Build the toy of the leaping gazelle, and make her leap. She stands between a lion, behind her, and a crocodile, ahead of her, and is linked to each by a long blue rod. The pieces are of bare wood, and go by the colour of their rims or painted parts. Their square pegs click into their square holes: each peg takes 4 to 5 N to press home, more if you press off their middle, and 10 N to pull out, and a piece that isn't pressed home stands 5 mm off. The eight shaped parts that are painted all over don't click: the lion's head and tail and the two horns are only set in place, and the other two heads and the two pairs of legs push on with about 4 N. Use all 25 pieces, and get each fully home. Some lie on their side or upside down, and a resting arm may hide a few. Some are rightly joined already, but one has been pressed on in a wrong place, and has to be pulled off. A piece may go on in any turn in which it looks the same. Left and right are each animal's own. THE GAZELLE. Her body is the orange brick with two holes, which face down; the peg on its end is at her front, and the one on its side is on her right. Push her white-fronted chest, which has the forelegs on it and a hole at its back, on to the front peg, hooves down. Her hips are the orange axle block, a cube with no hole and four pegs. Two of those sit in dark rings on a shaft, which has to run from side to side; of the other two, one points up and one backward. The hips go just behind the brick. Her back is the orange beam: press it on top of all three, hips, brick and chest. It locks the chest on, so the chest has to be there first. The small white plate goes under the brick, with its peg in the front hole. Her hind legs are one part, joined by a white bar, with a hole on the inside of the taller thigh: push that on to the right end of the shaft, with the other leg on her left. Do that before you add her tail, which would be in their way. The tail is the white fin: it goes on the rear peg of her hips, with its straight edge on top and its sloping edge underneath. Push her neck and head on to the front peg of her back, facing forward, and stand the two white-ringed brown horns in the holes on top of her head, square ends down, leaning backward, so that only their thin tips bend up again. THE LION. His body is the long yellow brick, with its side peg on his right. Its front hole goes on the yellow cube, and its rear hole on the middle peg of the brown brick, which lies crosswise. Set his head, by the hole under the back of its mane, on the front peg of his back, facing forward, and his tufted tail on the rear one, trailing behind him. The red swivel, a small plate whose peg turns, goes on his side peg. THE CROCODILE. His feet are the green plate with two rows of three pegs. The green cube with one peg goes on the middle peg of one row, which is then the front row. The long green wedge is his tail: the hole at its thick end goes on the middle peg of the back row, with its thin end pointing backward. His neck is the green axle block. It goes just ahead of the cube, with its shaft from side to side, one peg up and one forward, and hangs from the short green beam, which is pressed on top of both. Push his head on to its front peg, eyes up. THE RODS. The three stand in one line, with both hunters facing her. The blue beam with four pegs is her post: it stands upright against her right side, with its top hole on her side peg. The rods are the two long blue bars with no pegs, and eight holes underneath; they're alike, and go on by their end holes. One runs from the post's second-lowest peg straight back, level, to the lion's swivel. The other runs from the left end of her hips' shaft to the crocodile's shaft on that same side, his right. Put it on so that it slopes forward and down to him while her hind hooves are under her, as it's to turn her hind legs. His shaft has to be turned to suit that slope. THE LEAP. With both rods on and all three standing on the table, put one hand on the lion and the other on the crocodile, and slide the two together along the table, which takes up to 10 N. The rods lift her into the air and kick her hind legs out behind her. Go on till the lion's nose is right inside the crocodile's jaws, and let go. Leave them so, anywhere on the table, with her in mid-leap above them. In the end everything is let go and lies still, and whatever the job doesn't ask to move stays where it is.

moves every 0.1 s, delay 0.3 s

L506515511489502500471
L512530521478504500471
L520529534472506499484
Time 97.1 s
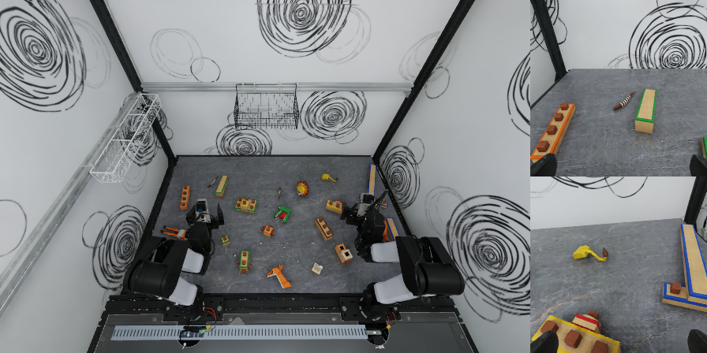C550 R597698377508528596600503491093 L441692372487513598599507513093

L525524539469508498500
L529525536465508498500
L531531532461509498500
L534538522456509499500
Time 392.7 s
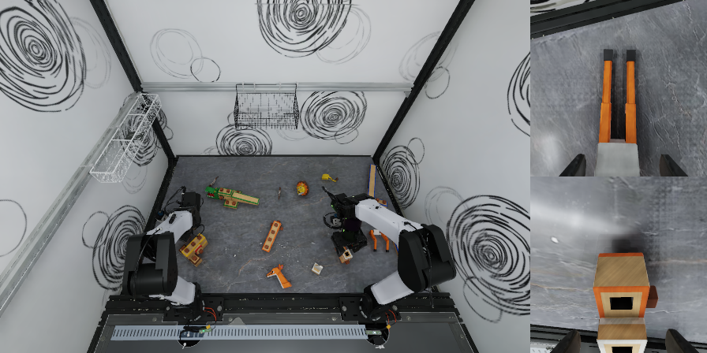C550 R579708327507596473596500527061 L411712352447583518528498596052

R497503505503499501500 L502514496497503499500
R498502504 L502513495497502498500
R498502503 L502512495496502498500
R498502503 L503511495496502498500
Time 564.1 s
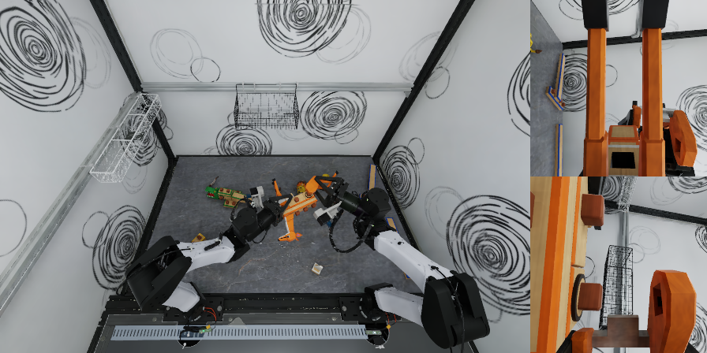C550 R543646366418493557495402481062 L523658358576493564500401488032

R499509499496502501490 L499496500
R499508499496501501490 L499496500
R499508499496501501490 L499496500
R499507499497501501490 L499496500
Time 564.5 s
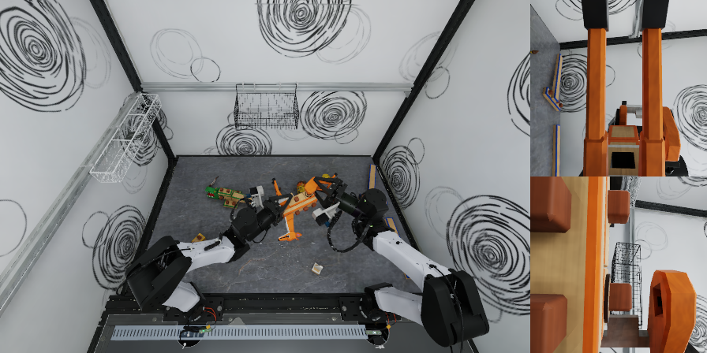C550 R543649366419495559495401485062 L523657357576492564500401488032

R499507499497501501490 L499496500
R499507498497501501490 L499496500
R499506498497501501490 L499496500
R500506498497501501490 L499497500
R500506498497501501490 L499498500
R499506498497501501490
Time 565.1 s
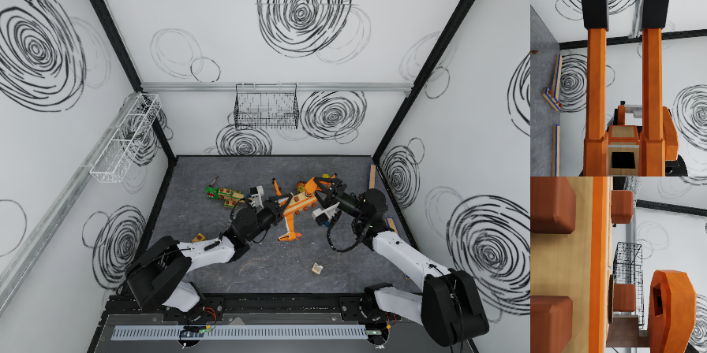C550 R543649366419495559495401485062 L523657357576491564499401487032

R499506498
R499506498
R500505498
R500505498
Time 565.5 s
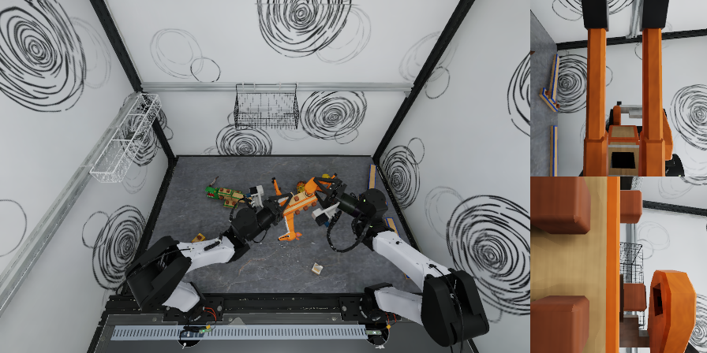C550 R543649366419496559495401486062 L523656357576490564498401486032

R500504499
R500503499
R500503499
R500503498
R500503498
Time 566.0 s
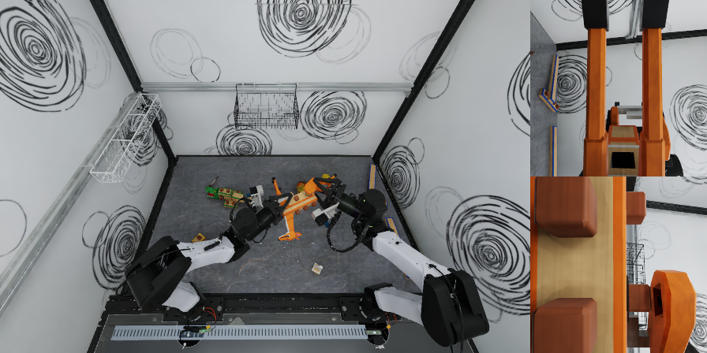C550 R542650366419496559496401487062 L523656358576490564498401486032

R500503498
hold
hold
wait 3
R500497499
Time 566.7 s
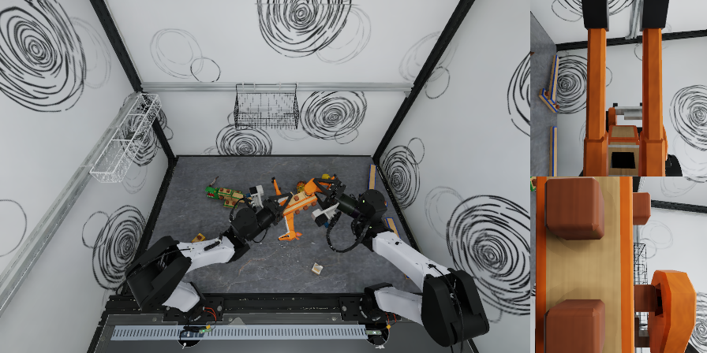C550 R542651366420497559496401488062 L523656358576490564498401486032

R500497499
R500497499
R500497500
R500497499
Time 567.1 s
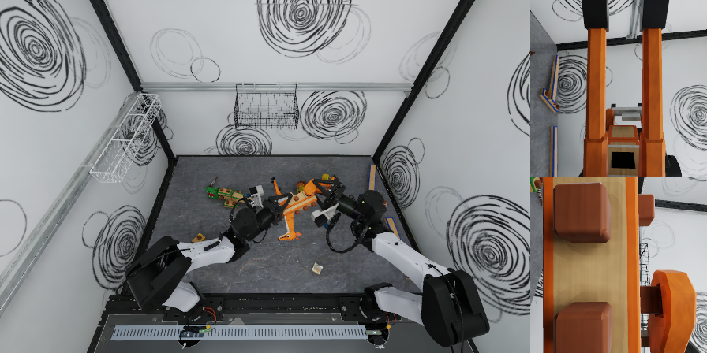C550 R542652366420497560496401489062 L523656357576490564498401487032

R500492499
R500488498
R500488498
R500489500
R501484499504501501490
R502478497507503503490
R503472494511505504490
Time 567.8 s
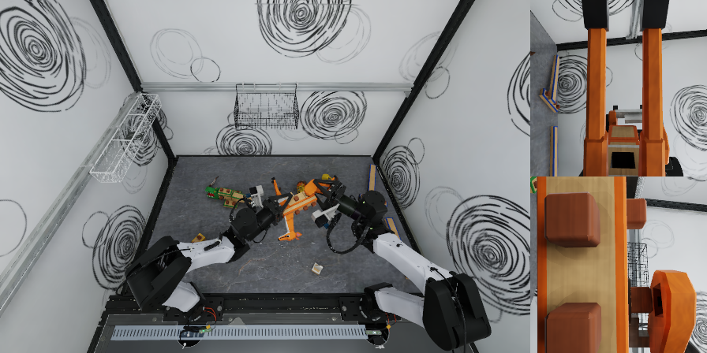C550 R542651365420497560496401490062 L523656357576490564498401487032

R504470492513506505490
R504475494511504504490 L501506501
R503480497509502503490 L502509501498500502490
R502488500506502502490 L502511502497500503490
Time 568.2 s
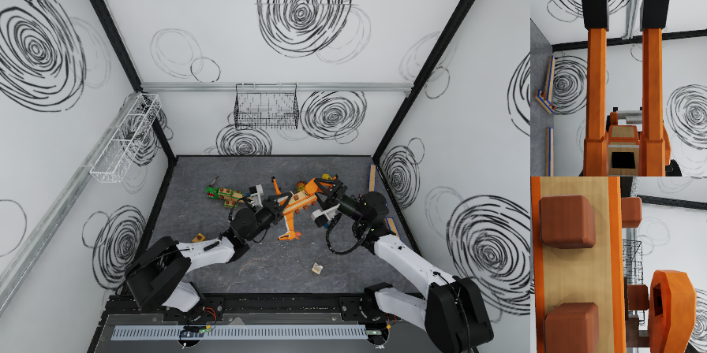C550 R543647364422493562497401486062 L523653357576487564496401484032

R501493501504503501490 L502510502497500503490
R501497503503503501490 L502511502497500503490
R501500503501503500490 L502510502497500503490
R501499503 L502509501498500502490
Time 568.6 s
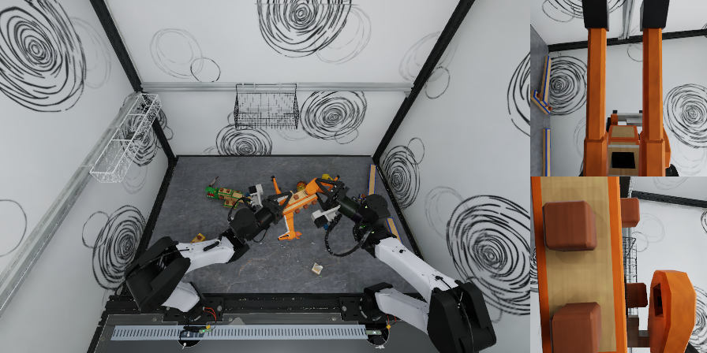C550 R543647364423492564497401484062 L523653357576486564496401484032

R501501503 L502508501
R501503504500502500490 L502508501
R500506504499502499490 L502508501
R500508505498502499490 L502507501
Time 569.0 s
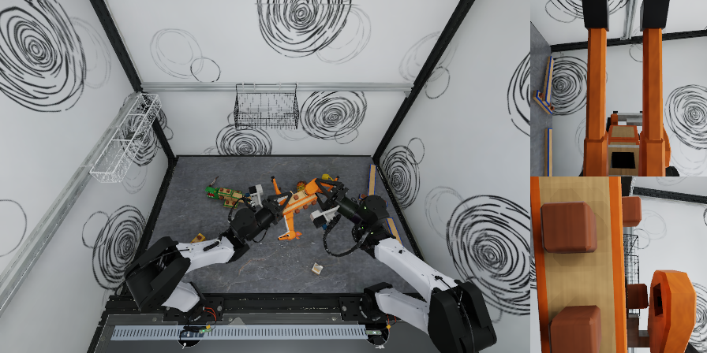C550 R543648364425492565497401485062 L523654357575487564496401485032

R500507504 L502507501
R500507504 L502506501
R500506503 L502506501
R499505503 L502505501
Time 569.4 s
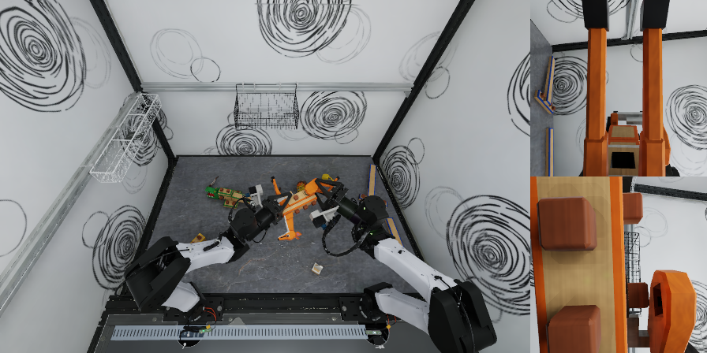C550 R543649365426493567497401486062 L523654357575488564497401485032

R499505502 L502505501
R499504502 L502505501
R499504502 L502505501
R500504502 L502505501
R500504502 L502505501
R499504502 L502504501
R499504502 L502504501
R499504502 L502503500
R499503502 L501503500
R499503502 L501503500
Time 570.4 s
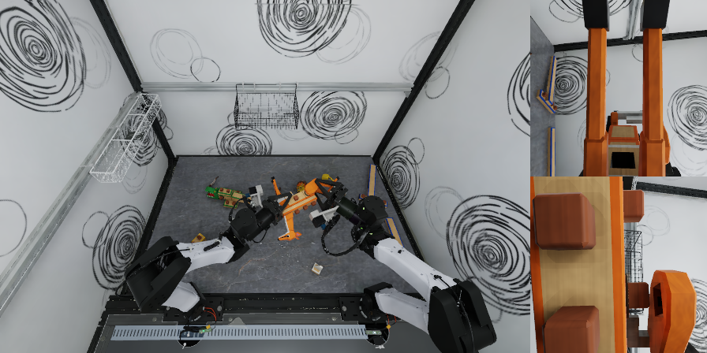C550 R543649365426494567497401487062 L523655357576489565497401486032

R499503502 L501503501
R499503502 L501502500
R499503502 L501502500
R499502501 L501502500
L501502500
L501502500
L501502500
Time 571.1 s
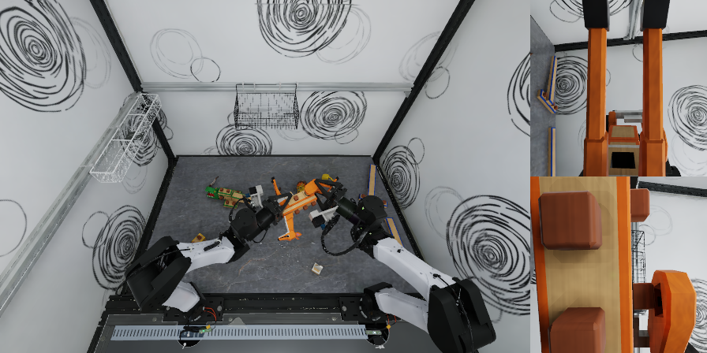C550 R543650365426495567496401488062 L523655357576489565498401486032

hold
hold
hold
hold
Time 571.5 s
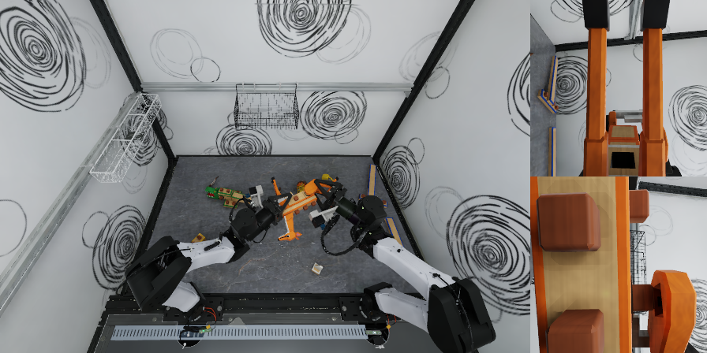C550 R543650365426495567496401488062 L523656357576489565498401486032

R501500500
R501501501
R501502501500500499490
R501503501
R501503501
R502504501499501499490
R502505501
R502506502498501499490
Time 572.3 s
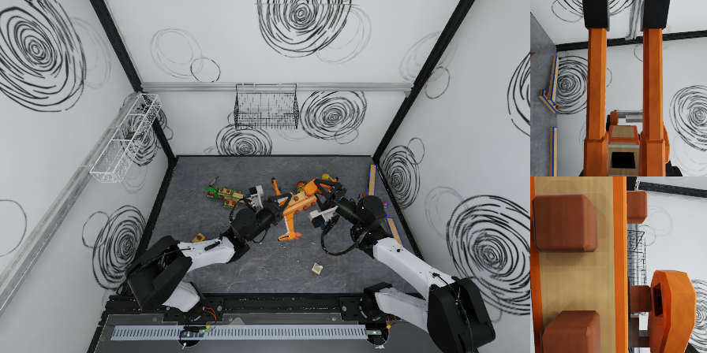C550 R543650365426495567496401487062 L523656358576490565498401486032

R502506502
R502506502500500499490
R504505504501500499490
R506503506503500500490
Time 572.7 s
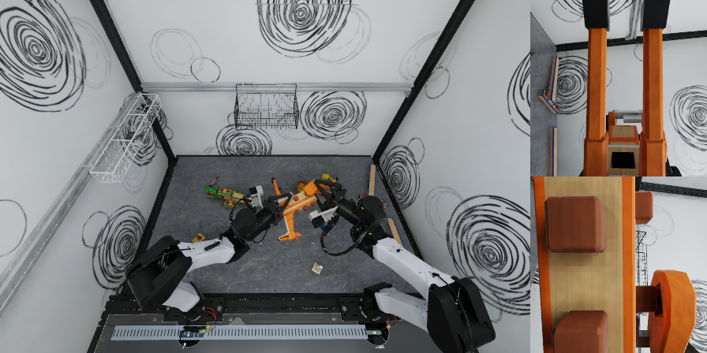C550 R543651365426495567495401488062 L523656358576490565498401486032

R500501500503497500490
R496501495503494500490
R496501494502495499490 L500498500
R498501496501496499490
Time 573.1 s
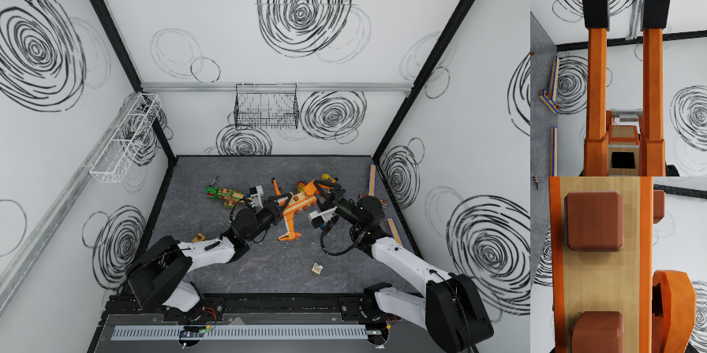C550 R543653366425495566495401486062 L523656358576490565498401486032

R499501498500498499490 L500498500
R501501501500500500490
R504500503500501500490 L500498500
R506500505500503500490 L501498499
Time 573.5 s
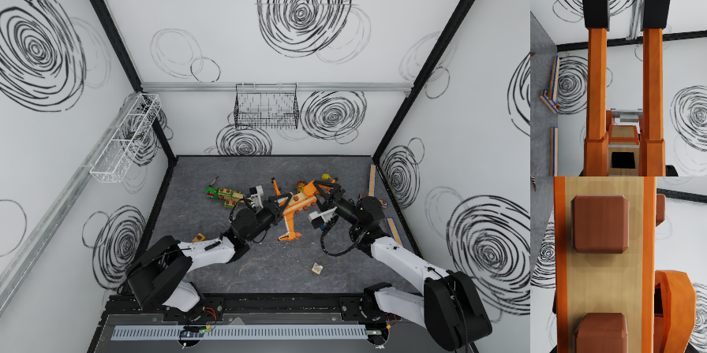C550 R543653366425494566495401485062 L523656358576490565498401486032

R507499506500503500490 L501498499
R504500503500502500490
R502500500500500500490
R501500499
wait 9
R500516502497498498490 L498476497506501493490
R500533505493496496490 L495453493511501487490
R500547505488497493490 L491428487518502480490
R501559504483499490490 L485405481524502473490
R503571500475501488490 L478382473530503465490
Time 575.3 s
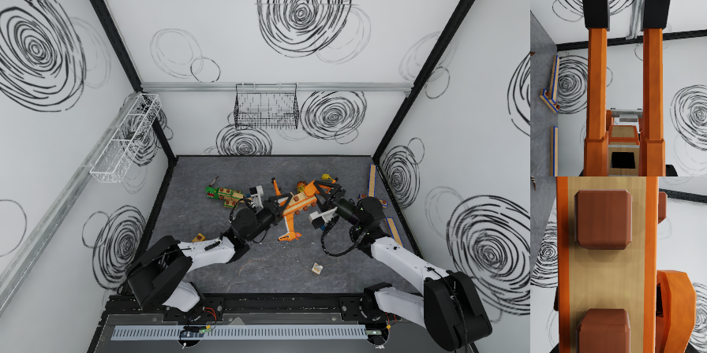C550 R543653366424493564495401484062 L523656357576490564498401486032

R504586498469502487490 L470360464537504458490
R503586498469501488490 L470360465536504459490
R502586499469501489490 L470362465536504459490
R501583499472501489490 L469363466535503459490
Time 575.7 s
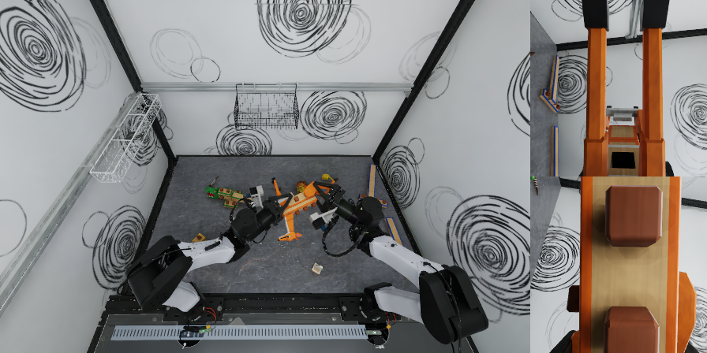C550 R543654366423493563495401484062 L523656357576490564499401486032

R501582500473500489490 L469363466535503459490
R502581500474501488490 L469363466535503459490
R503580500474501486490 L469363466535503459490
R504580499473501485490 L469363466535504459490
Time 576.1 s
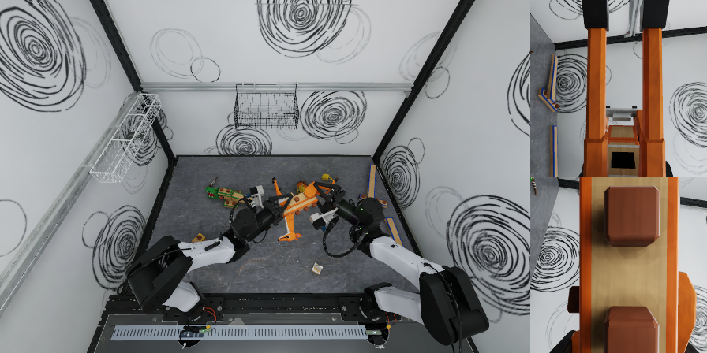C550 R543654366423492563497401484062 L523656357576489564499401485032

R505581499472502484490 L469363466535503459490
R504582499470501485490 L469363466535503459490
R503583499469501486490 L470363466534503459490
R501583500470501488490 L469364466534503459490
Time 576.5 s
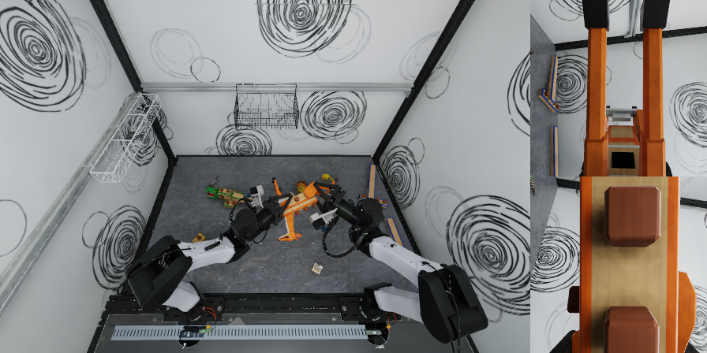C550 R543654366423492563497401483062 L523656357576489564499401484032

R501583500471501489490 L469364466534503459490
R500555502481500492490 L480405480523502471490
R499526504492500495490 L491446494512500484490
R498509503498500497490 L494475499504499492490
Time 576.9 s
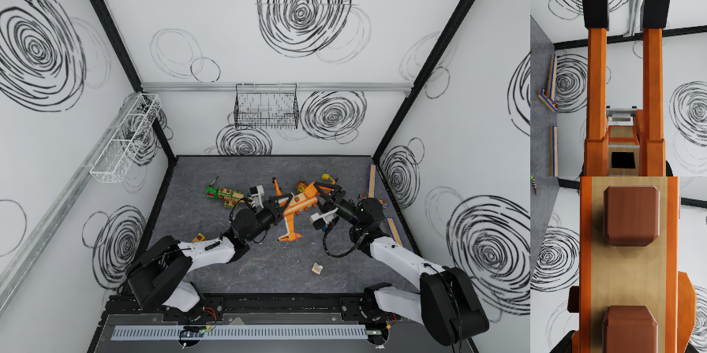C550 R543654365423492563497401484062 L523656357577489563498401484032

R498494502503500500490 L498502503497499500490
R498497503 L499501502
R498498503
R498498503
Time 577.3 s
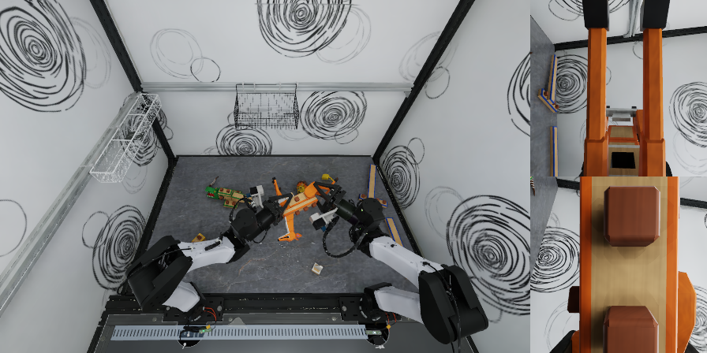C550 R543654366423492563497401483062 L523656357576489564499401484032

R498498503
R498498503
R498497503
R498496502 L499498501
R499495501 L499497500
R499495501 L499496500
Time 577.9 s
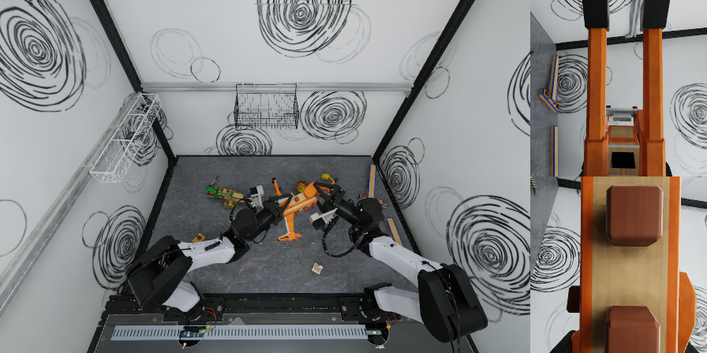C550 R543655366423492563496401483062 L523656357576490564499401486032

R499495501 L499496500
R499495501 L499496500
R500495501 L499496500
R500495502 L499495500
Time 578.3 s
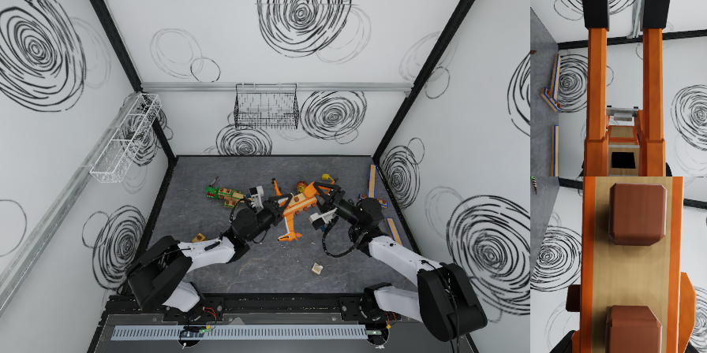C550 R543655366423492563496402483062 L523657357576491564499401487032

R500495502 L499496500
R499495501 L499496500
R500495501 L499496500
R500495501 L499496500
R500495502 L499496500
R500495501 L500496500
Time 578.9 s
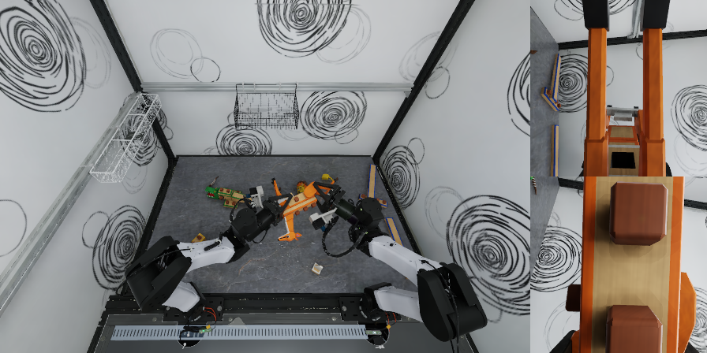C550 R543655366423492563496402483062 L523656357576491564499401487032

R500495501 L500497500
R500496501 L500497500
R500496501 L500497500
R500496502 L500497500
R500496501 L500497500
R500496501 L500497500
R500496501501500500531 L500497500
R500496501501500500531 L500497500
R500496501501500500521 L500497500
R499496501 L500497500
R499496501 L500498500
R499496501
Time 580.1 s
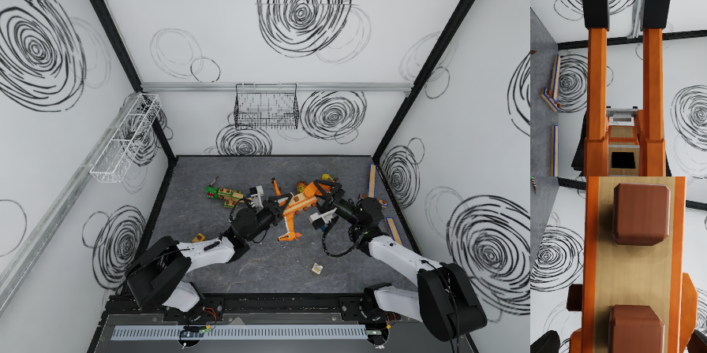C550 R543655366422492563496402482091 L523656357576491564499401487032

R508501490498497501500
R517504479497495500500 L499499500501499500490
R530507467496494501500
R536511457495493501500
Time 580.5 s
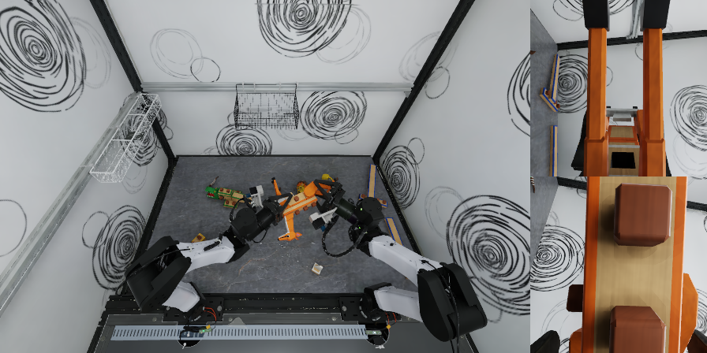C550 R543654366423492563495402481091 L523656357576490564498401487032

R537514455493492501500
R536516456491492502500
R531520468483495506500
R526525479474498511500
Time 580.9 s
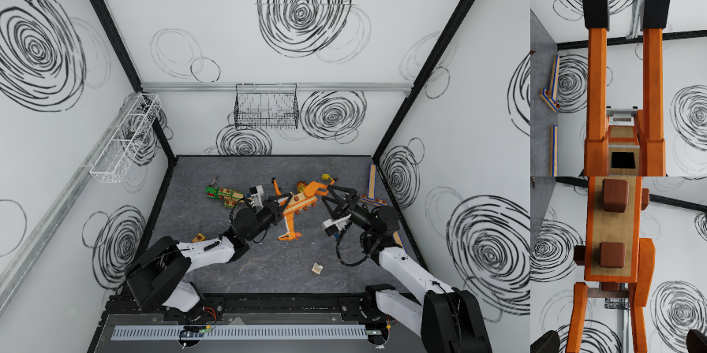C550 R556653356423489563496403478091 L523656357576490564498401487032

R510531495460500518500 L500502500
R497537506449501524500 L501506500499500502490
R484542510442502525500 L503500499497502503490
R479542511439505523500 L505495498496504504490
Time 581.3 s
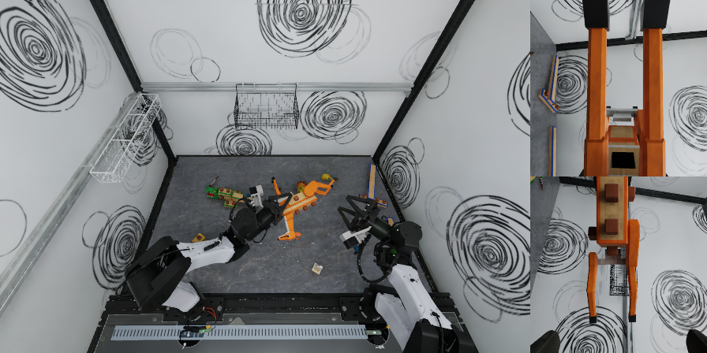C550 R567655349425491566502401489091 L523655358576489565498401486032

R478544507438508519500 L509488497494511503490
R479548502437510515500 L512485496493516501490
R482554492437513509500 L513496498489522502490
R484556485438514504500 L513509499485526503490
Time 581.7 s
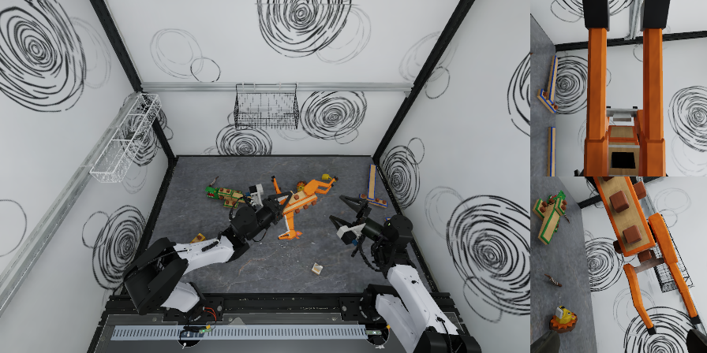C550 R559663351423507564524410538091 L523651357577489563497401486032

R488558474440516498471 L510517499482528504490
R492558466441517494471 L509521499480529505490
R500557457444518488485 L506524497478529505490
R508556452447520483500 L503524495477529505490
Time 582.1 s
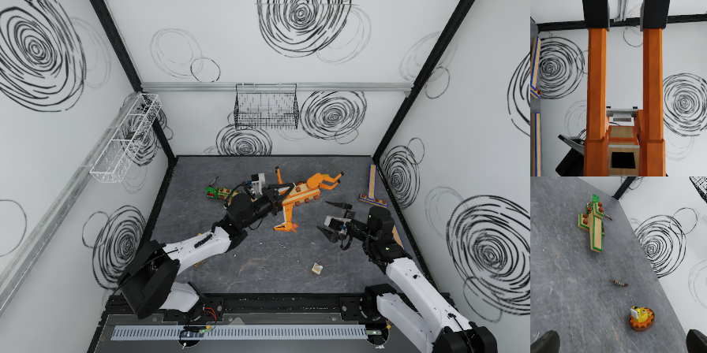C550 R550676348426535557534446577078 L524643360586489550493401491032

R519550445451521477500 L498522494477528504490
R527546441455521472500 L494519494477527504490
R536537440462521468500 L493522497481522503490
R543530440468520465500 L492524500485517502490
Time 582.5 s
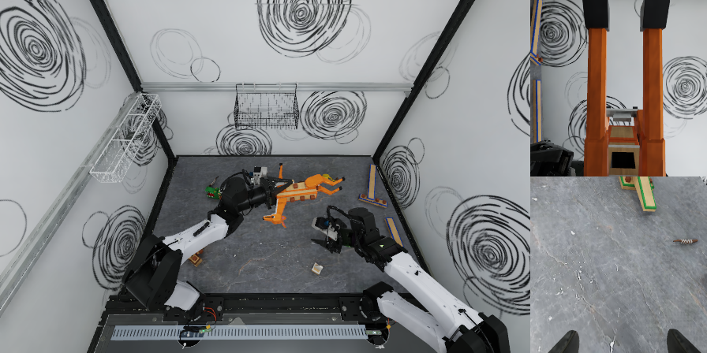C550 R547689335437567540540484590063 L522643362595496530494400505032

R538522453478516470500 L496535500487511502490
R531517465485512475500 L499540501489507502490
R522517478491508483500 L501535499490505503490
R514518486494504489500 L501533498490504503490
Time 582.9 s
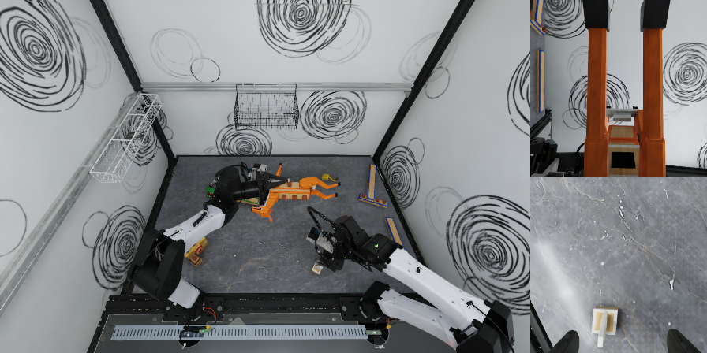C550 R552697319463591521549500587063 L519645363599499516496401515032

R510513492496503494500 L500527499490503503490
R509511493496502495500 L500526499490502503490
R508509493497502496500 L500526500490502503490
R507508493497502497500 L500526500490502503490
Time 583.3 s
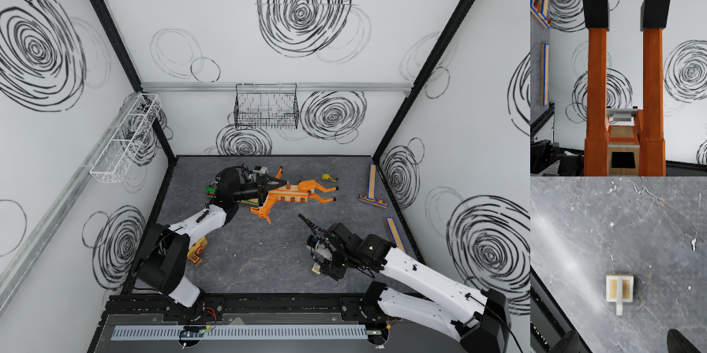C550 R554700315474595516552500585063 L519648363599499513497401515032

R507507493497502497500 L500526500490502503490
R507507493497501497500 L500526500490502503490
R507507493497501497500 L500526500490502503490
R507507493497501497500 L500524500491501503490
